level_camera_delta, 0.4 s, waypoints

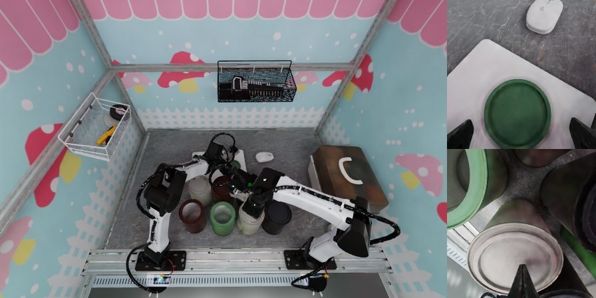R 114 722 269, -3 100 4, 54 -2 84, 0. L 37 822 551, 57 71 42, 61 -2 -79, 99. Camera 878, 0 78 63, 100 0 0

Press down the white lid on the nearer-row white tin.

R501491493498498500500 L506496504503503498501
